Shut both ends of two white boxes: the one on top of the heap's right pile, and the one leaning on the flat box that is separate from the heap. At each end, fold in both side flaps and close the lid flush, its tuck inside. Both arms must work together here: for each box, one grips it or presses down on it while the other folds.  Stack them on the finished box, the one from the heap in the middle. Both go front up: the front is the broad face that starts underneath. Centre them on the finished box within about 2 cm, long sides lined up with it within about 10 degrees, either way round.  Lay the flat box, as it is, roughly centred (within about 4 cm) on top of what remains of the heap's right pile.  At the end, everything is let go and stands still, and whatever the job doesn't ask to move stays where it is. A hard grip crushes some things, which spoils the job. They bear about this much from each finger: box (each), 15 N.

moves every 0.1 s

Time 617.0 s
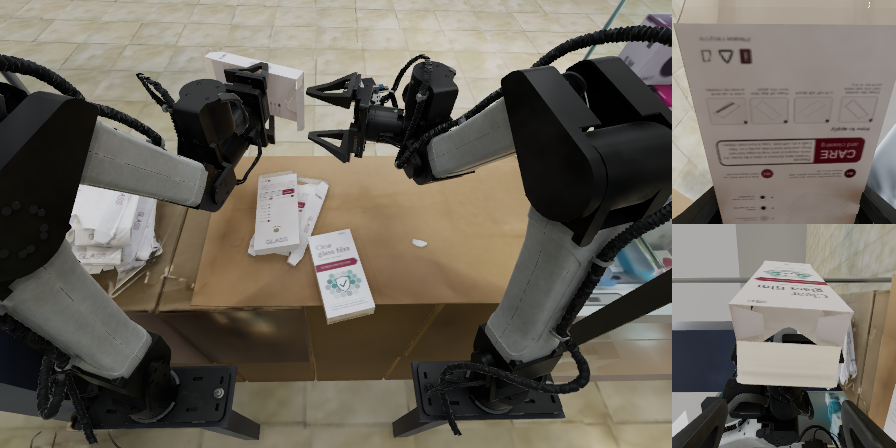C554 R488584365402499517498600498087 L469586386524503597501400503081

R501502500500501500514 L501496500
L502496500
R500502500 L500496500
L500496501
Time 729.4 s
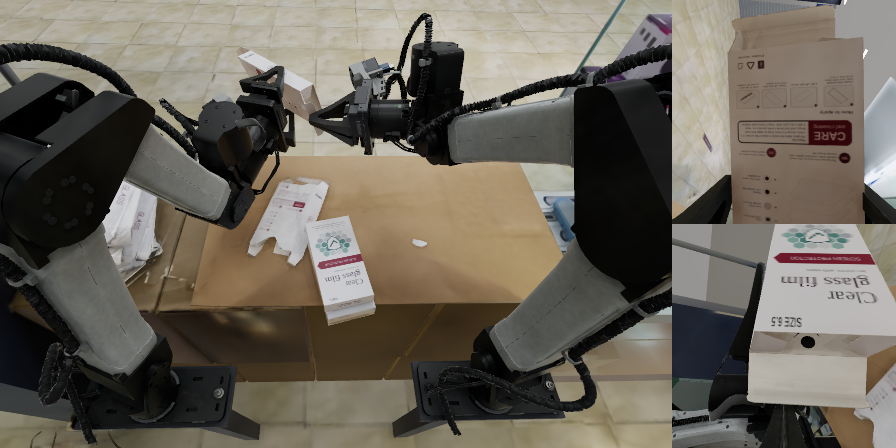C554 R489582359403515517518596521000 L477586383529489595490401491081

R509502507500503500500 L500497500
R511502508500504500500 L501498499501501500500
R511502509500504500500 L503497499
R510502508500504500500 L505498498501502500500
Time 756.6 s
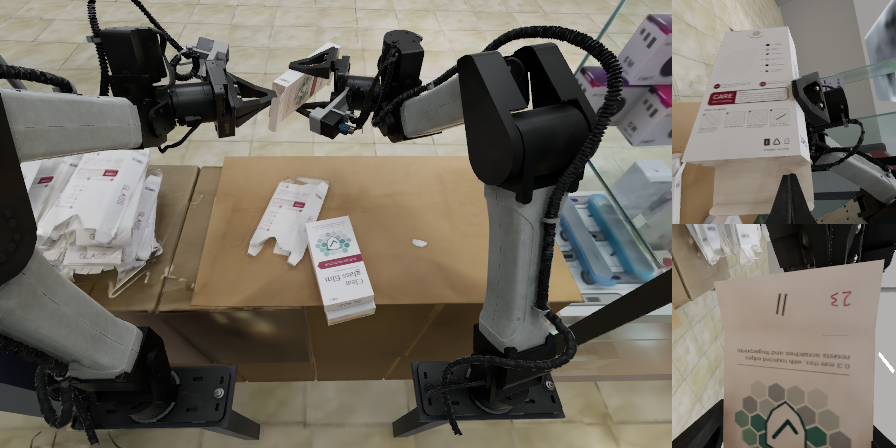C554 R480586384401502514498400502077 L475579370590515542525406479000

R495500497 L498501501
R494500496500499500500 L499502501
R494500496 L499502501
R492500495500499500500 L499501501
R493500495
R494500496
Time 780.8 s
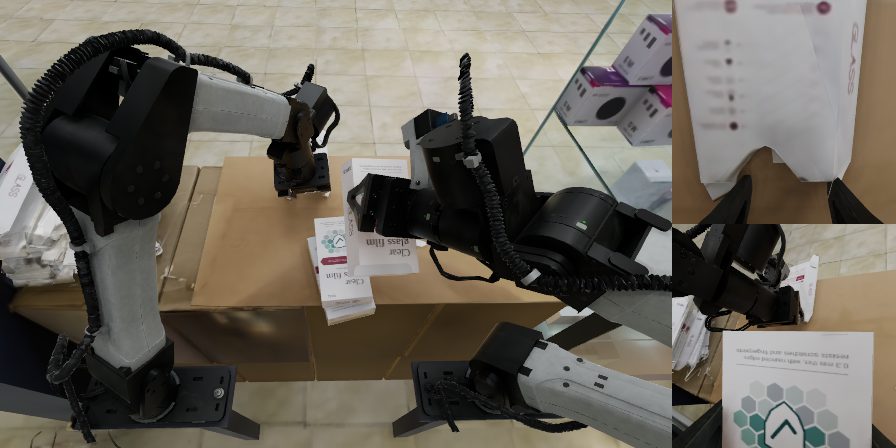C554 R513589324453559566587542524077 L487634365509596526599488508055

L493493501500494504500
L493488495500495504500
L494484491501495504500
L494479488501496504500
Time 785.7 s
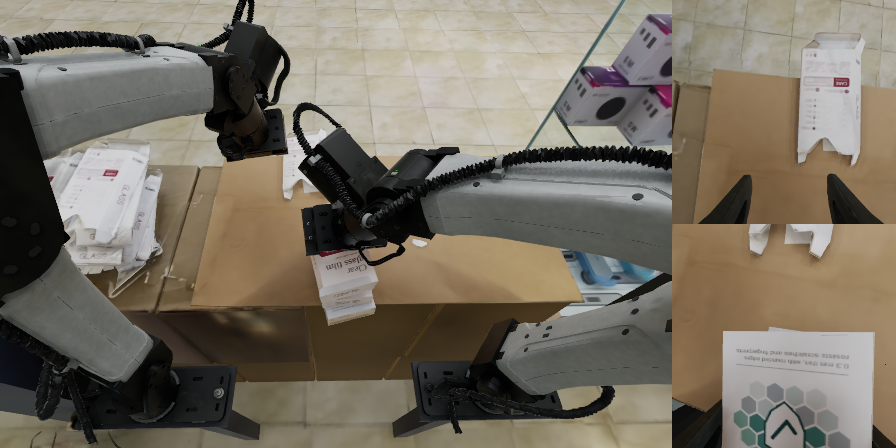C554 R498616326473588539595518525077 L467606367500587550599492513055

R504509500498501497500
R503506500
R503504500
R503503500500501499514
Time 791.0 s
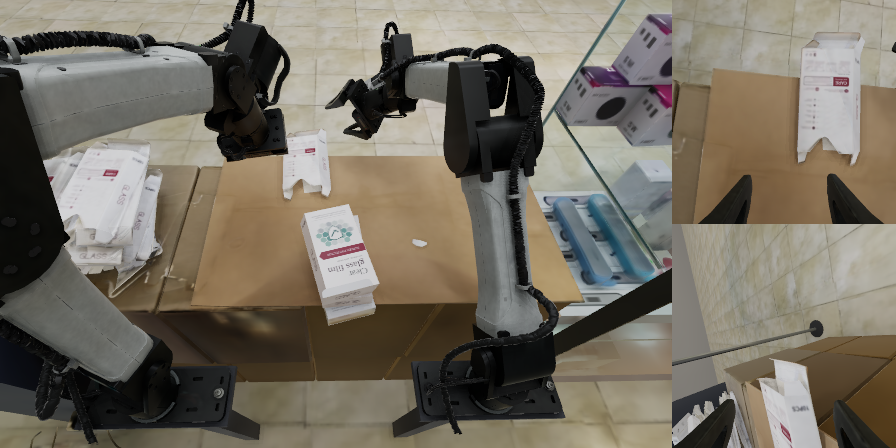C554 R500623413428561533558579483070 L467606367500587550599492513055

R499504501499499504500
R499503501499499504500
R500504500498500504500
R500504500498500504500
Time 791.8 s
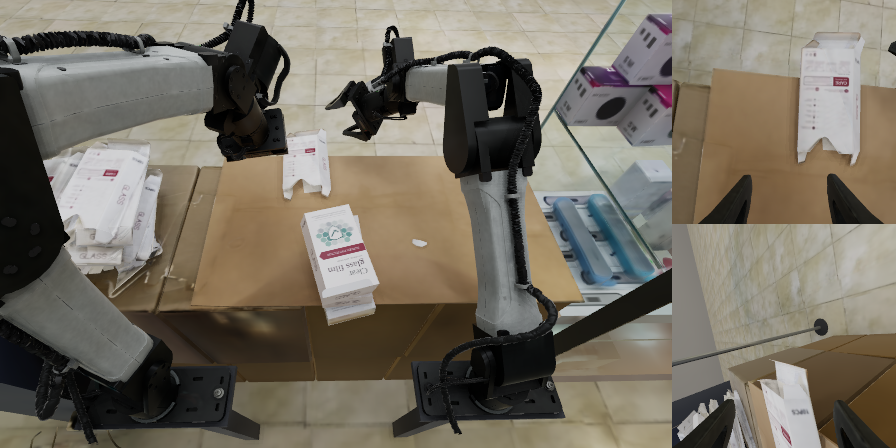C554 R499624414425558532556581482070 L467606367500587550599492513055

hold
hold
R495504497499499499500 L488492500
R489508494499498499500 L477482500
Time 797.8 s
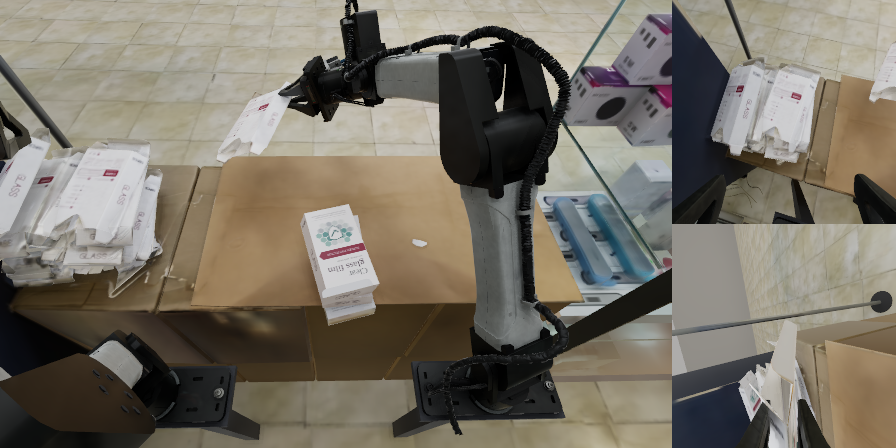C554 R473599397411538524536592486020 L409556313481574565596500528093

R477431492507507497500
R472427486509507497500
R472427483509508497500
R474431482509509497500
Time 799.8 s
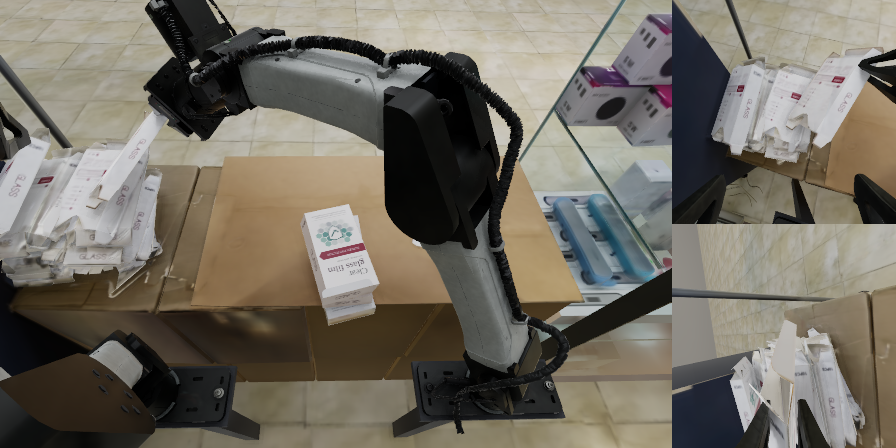C554 R429585363426558535558581489020 L409556313480574564596500529093

R494466500507506509500
R494467500507505509500
R493467500508505509500
R493469499507505509500
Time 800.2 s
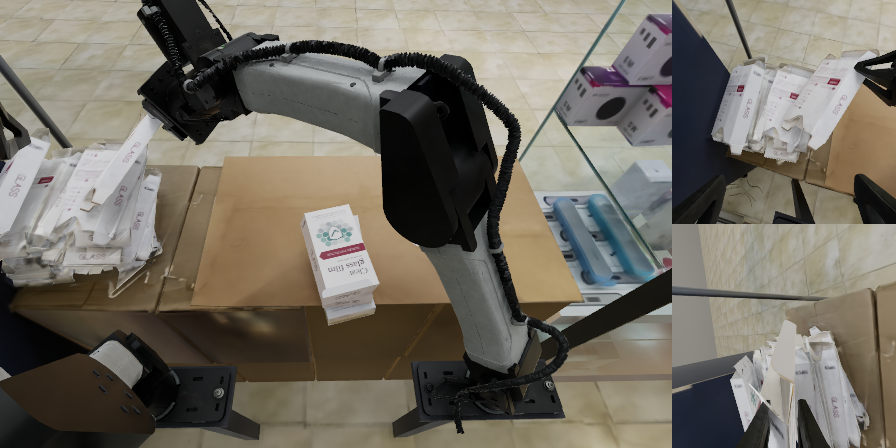C554 R428585362426557536557581489020 L409556313480574564596500529093

R494468500507505508500
R497468502507504508500
R498467504507504508500
R499468504507504508500
R499468504507504508500
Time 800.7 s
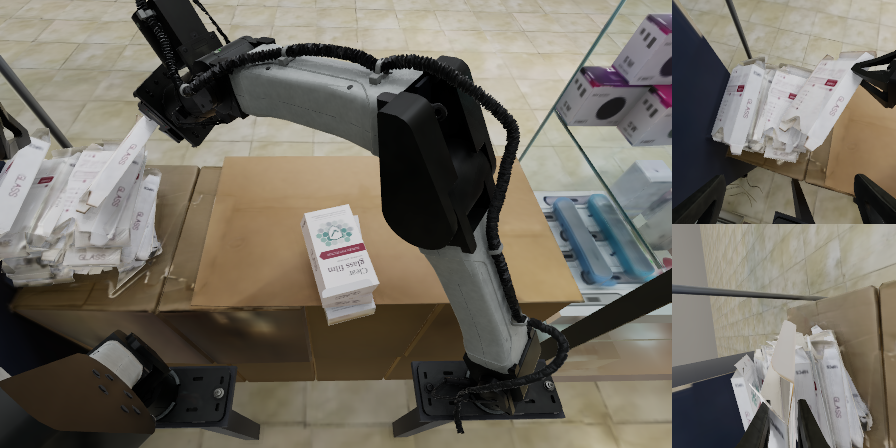C554 R427586361426557537557581489020 L409556313480574564596500529093

R499468504506504508500
R499468504506504508500
R500469504505503507500
R500474503504502506500
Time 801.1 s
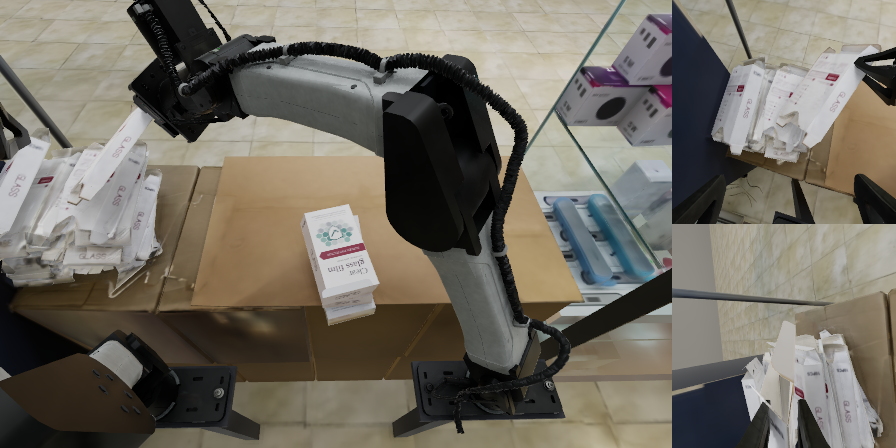C554 R426581361425552541553584491020 L409556313480574564596500529093

R500483502503501504500
R500492501
hold
R500504500
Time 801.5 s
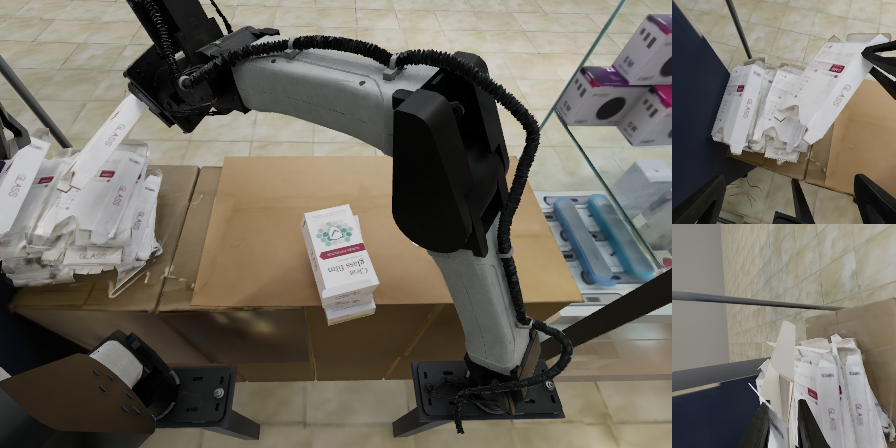C554 R426577362424548543550586493020 L409556313480574564596500529093

R500504500
R500504500
R500504500
R500504500
R500503500
R500503500
R500503500
R500503500
R492503499498497501500
R484504497498494503500
R477504497497492505500
R471507497496490506500
R469513496496489506500
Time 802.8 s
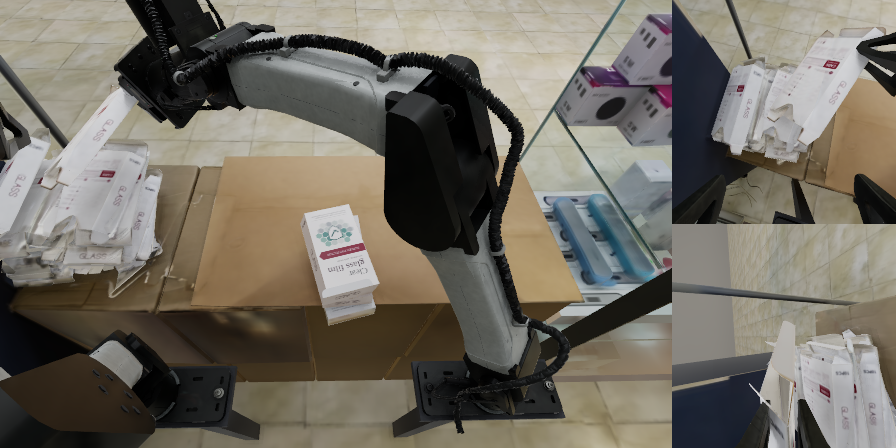C554 R422575361420545538547588494020 L409556313480574564596500529093

R468516495496488506500
R469515494496488507500
R468512493496487508500
R470514492496488507500
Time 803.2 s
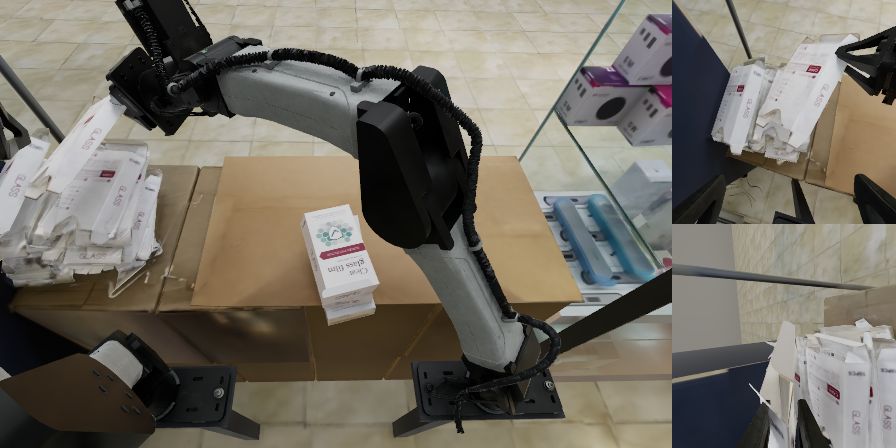C554 R415578360414543529543590495020 L409556313480574564596500529093

R472514492496488506500
R476515492496490505500
R480516493497492504500
R484517494497493502500
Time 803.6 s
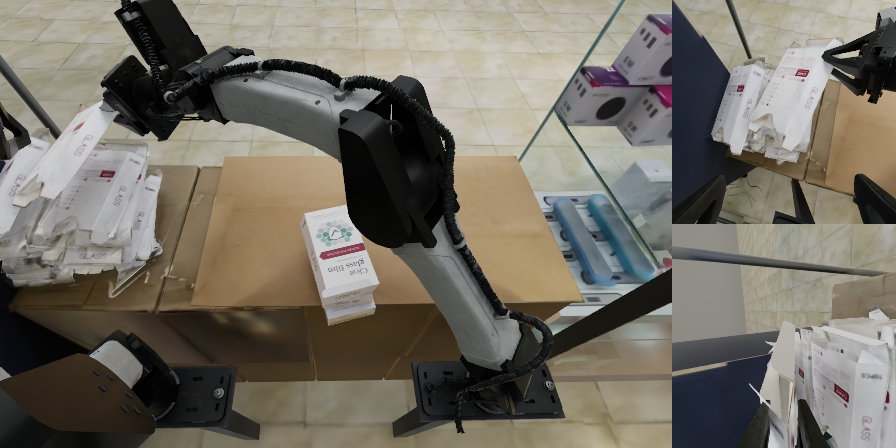C554 R411581359411540522541591496020 L409556313480574564596500529093

R486517495498494502500
R487517495498495501500
R488518496497496501500
R488520496497496501500
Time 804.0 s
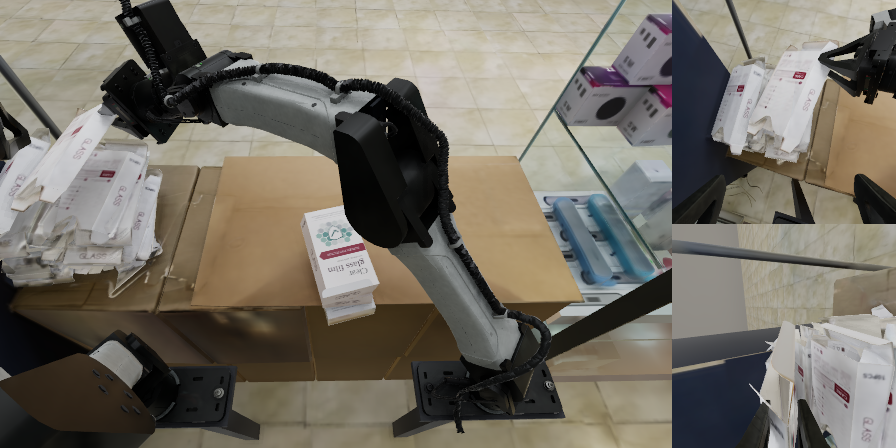C554 R410582358410540519540592495020 L409556313480574564596500529093

R488520496497496500500
R489518496498496500500
R490515497498497500500
R490512497499497501500
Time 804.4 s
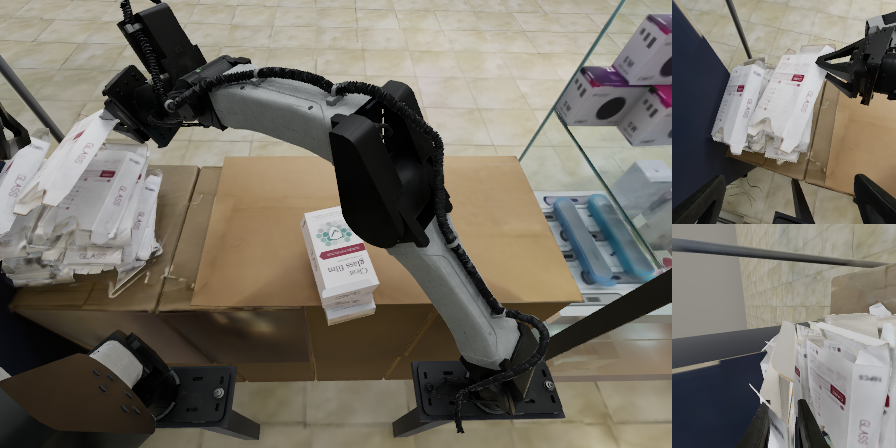C554 R410584358410541518540591495020 L409556313480574564596500529093

R490511497499497501500
R490512497499497501500
R492511497
R495507497
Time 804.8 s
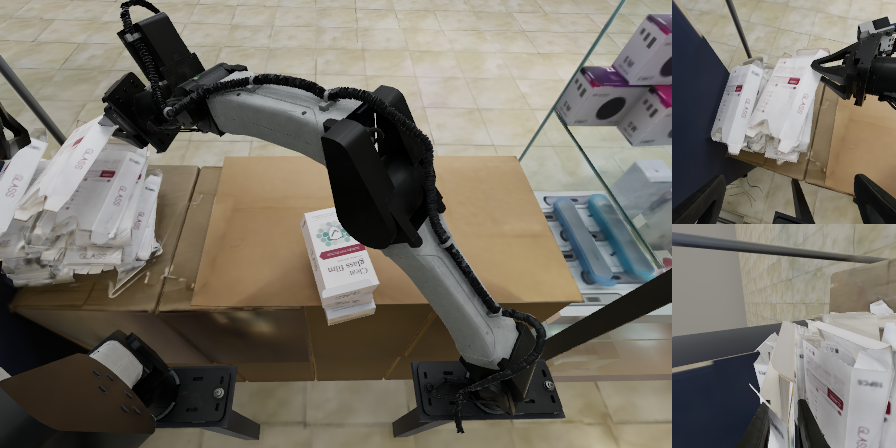C554 R408587357410541516540591495020 L409556313480574564596500529093

R497501499
R499496500
R500496501
hold
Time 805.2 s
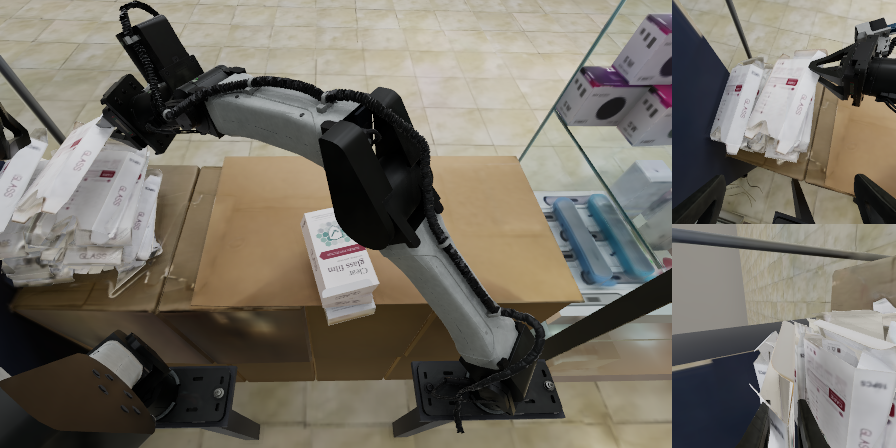C554 R407587357410540515540592495020 L409556313480574564596500529093

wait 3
R501504499499500499500
R502508498499500498500
R502512498498500497500
R502515498498500497500
R502516498498500497500
R502519498497500496500
R502522498497500496500
R502523498497500495500
R502525498497500495500
R502526498497500495500
R502525498497500495500
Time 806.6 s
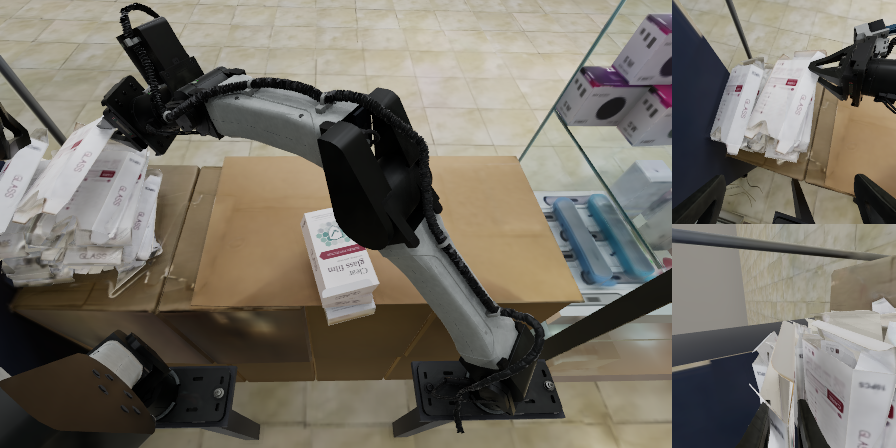C554 R407588357410540515540592495020 L409556313480574564596500529093

R503524497497500495500
R503523498497500495500
R503523498497500495500
R502521498497500496500
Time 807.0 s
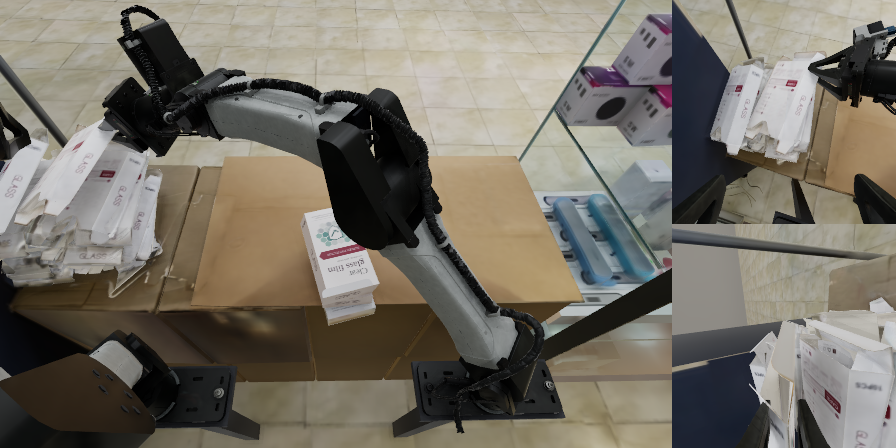C554 R407589357410541515540591494020 L409556313480574564596500529093

R502521498497500496500
R502519498497500496500
R502514498498500497500
R502508498
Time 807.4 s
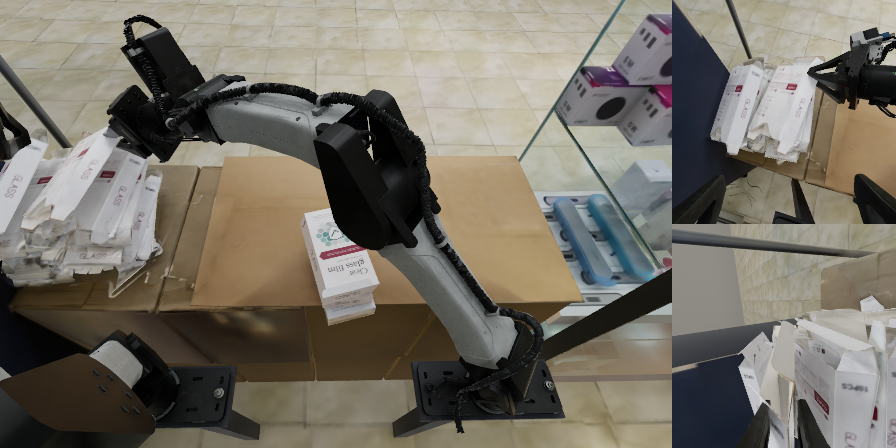C554 R407592357411543515542590493019 L409556313480574564596500529093

R502507498
R501504499
R501503499
R501502499
R501502499
R501502499
R501502499
R501502499
R501502499
R501502499
R501502499
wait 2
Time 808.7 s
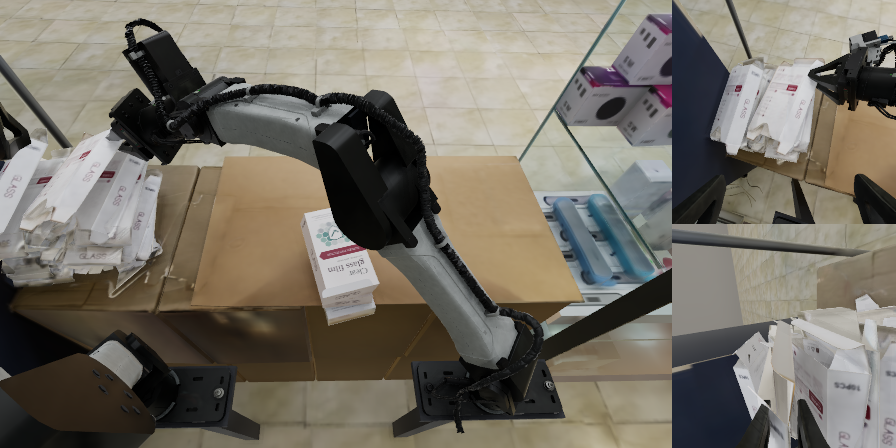C554 R407594357411544514543590492019 L409556313480574564596500529093

R500501499500500499514
R500501499500500499509
hold
R499495503
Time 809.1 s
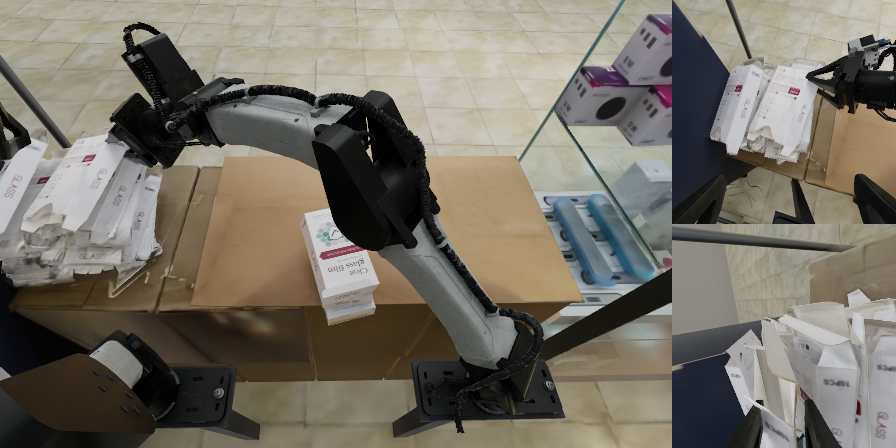C554 R408595356412546513545589491029 L409556313480574564596500529093

R499494504502500502500
R499494504502500502500
R498494504502500502500
R499494504502500502513
R499493504502500503513
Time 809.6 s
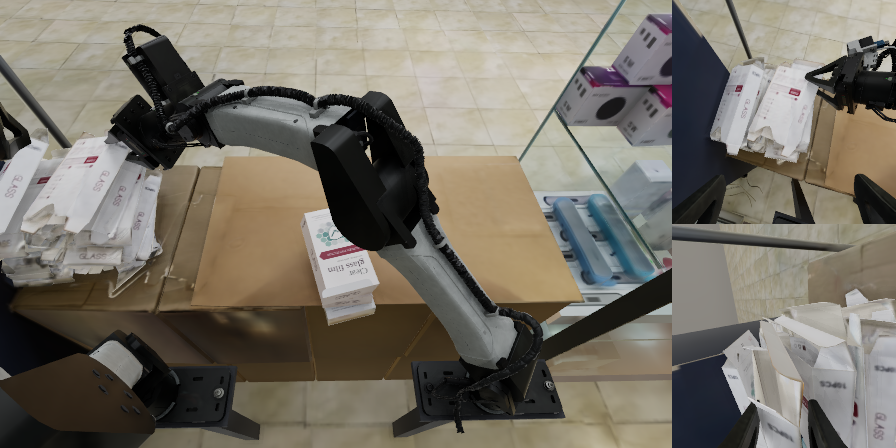C554 R408596356413547513546588491038 L409556313480574564596500529093

R499490503502500503522
R498490502502500503515
R498490502502500503523
R498491502502500503515
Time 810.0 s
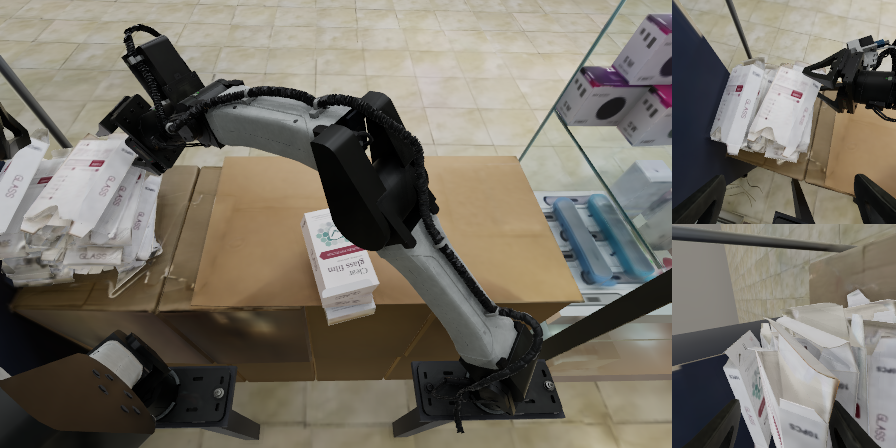C554 R408596356412546513545589491066 L409556313480574564596500529093

R498491501502500502522
R499493500501500502515
R501493500501500501510
R504493500
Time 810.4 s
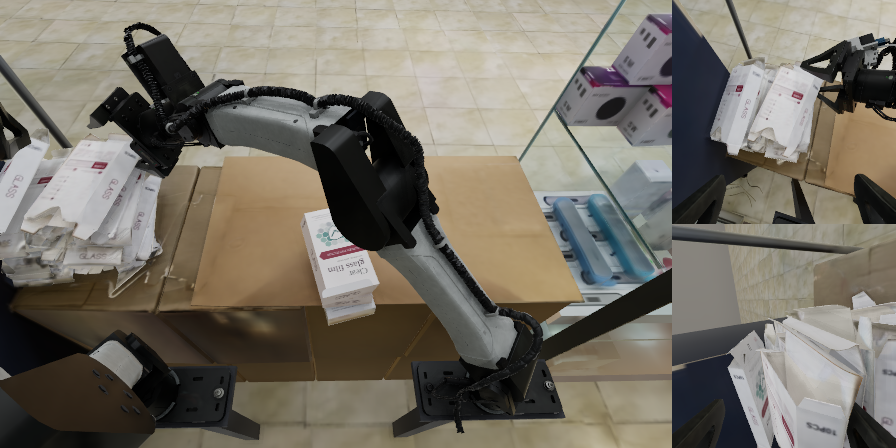C554 R407595356412545514544589492085 L409556313480574564596500529093

R508492498500501500500
R512491497
R517488495499501498500
R521479495
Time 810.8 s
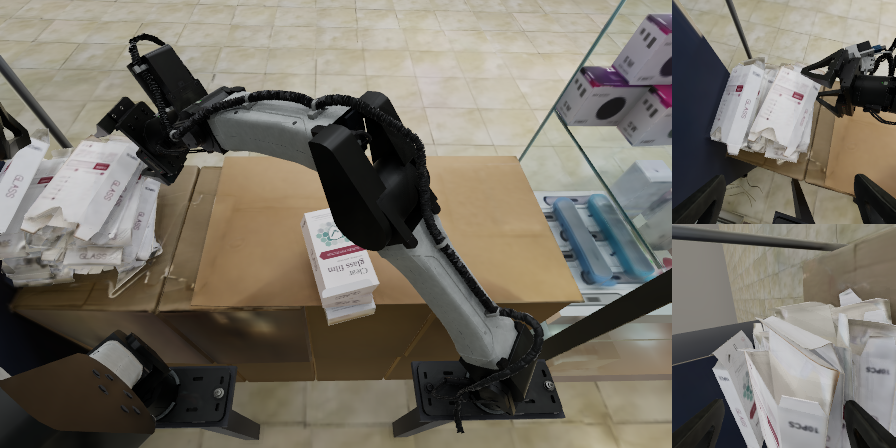C554 R409599355413547513546588491085 L409556313480574564596500529093

R526467495500502500500
R531464495
R536463496500504501509
R540464495500504500509
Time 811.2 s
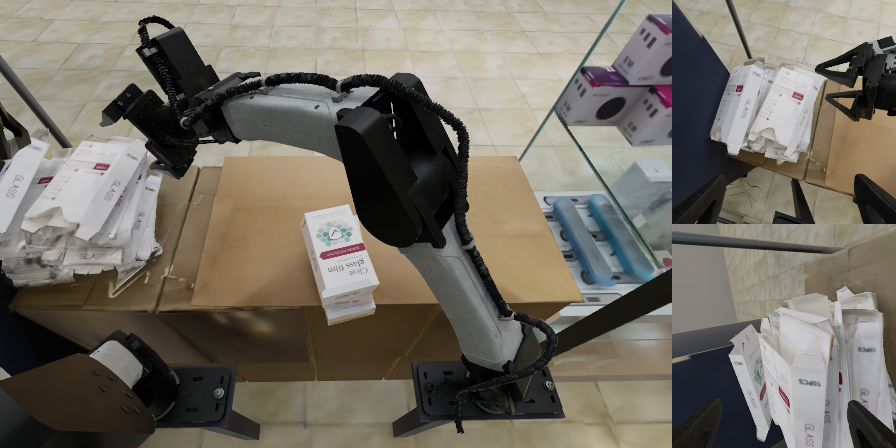C554 R416592354413547514546588490091 L409556313480574564596500529093

R541461494501504501505
R541455494502504503500
R536457494502504503500
R530460495502503503500
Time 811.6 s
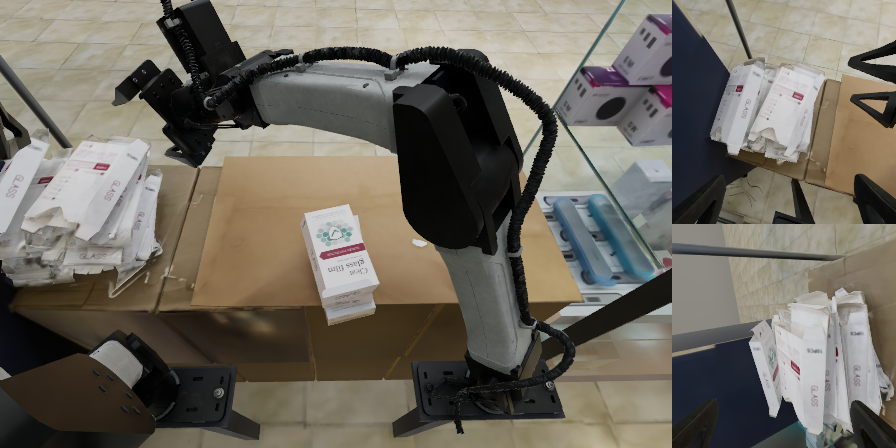C554 R426581353413545518544589490093 L409556313480574564596500529093

R520473496501502502500
R515487496
R512496496
R511498496
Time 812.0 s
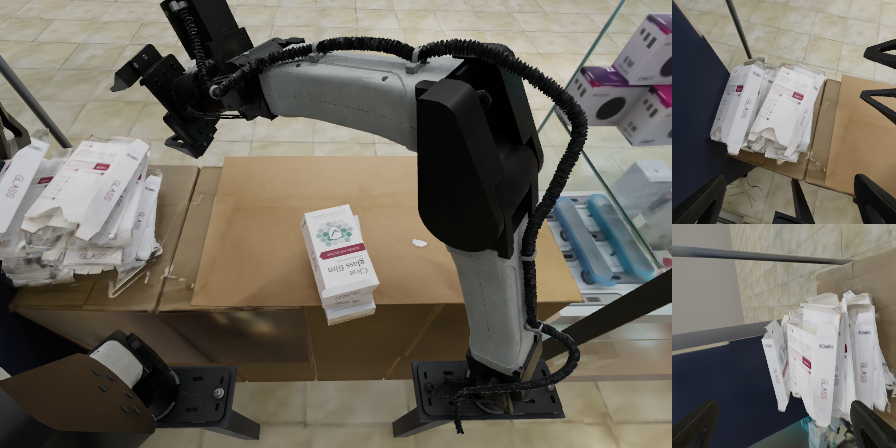C554 R427577353412543519542590491093 L409556313480574564596500529093

R511496496
R511496496
R509494497
R507493498
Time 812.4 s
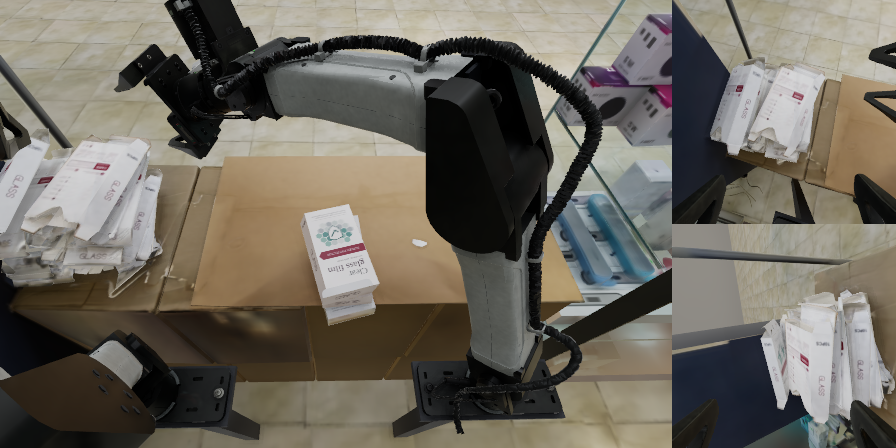C554 R429576352412543520542590491093 L409556313480574564596500529093

R504497498
R503503498
R501507499
R501508499
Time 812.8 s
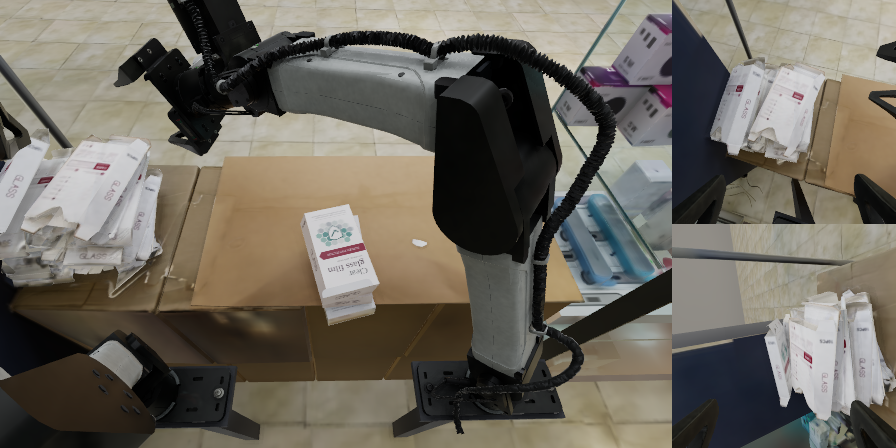C554 R430575352412543520542590491093 L409556313480574564596500529093

R500505500
R500503500
R499503500
R499502500
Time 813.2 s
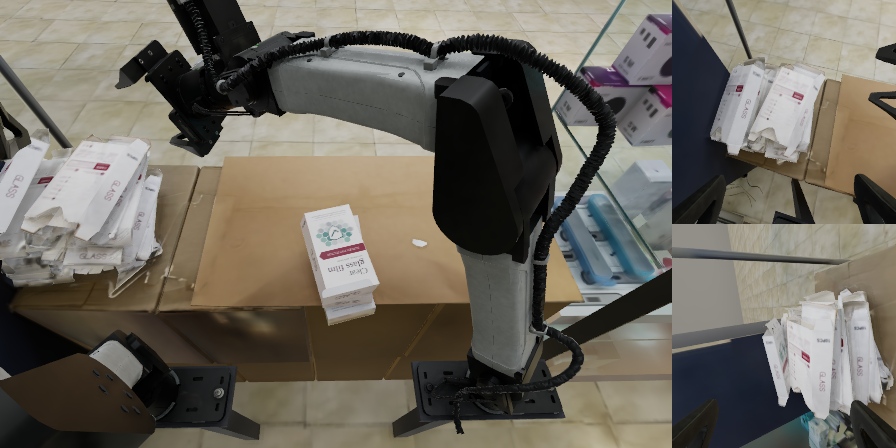C554 R430576352412544520543590490093 L409556313480574564596500529093

R499502500
R499502500
R499502501
R499502500
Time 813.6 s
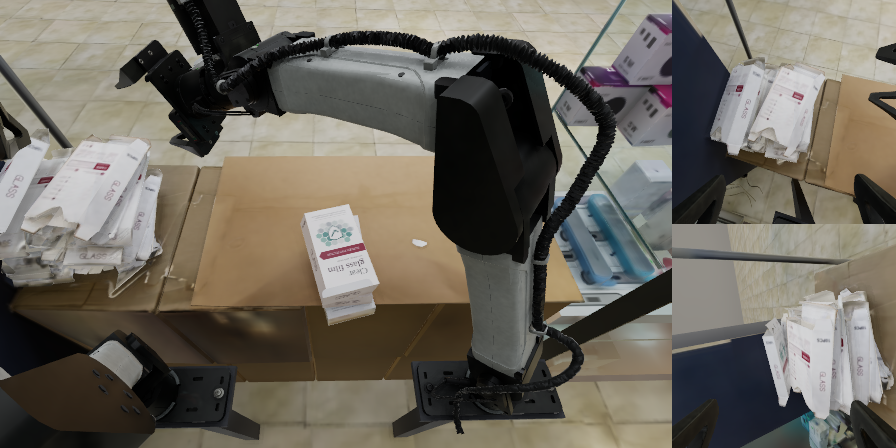C554 R430576352412544520543590490093 L409556313480574564596500529093

R499502500
R499502501
R499502500
R499502500
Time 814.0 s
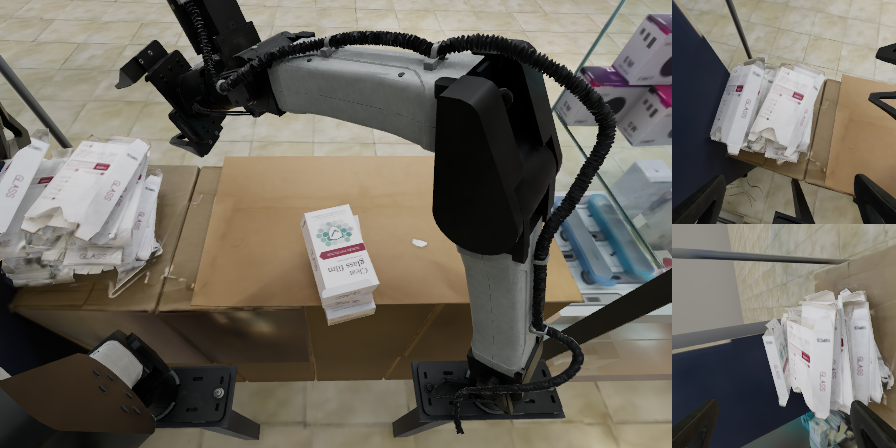C554 R430576352412544520543590490093 L409556313480574564596500529093

hold
hold
hold
hold
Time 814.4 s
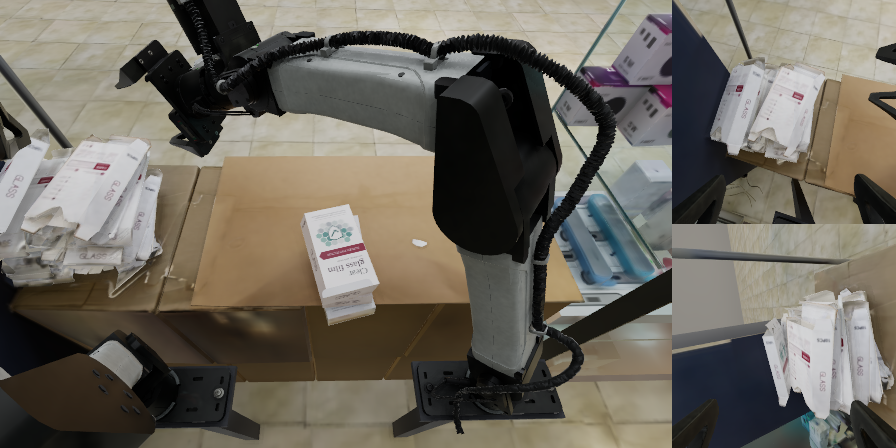C554 R430576352412544520543590490093 L409556313480574564596500529093

done
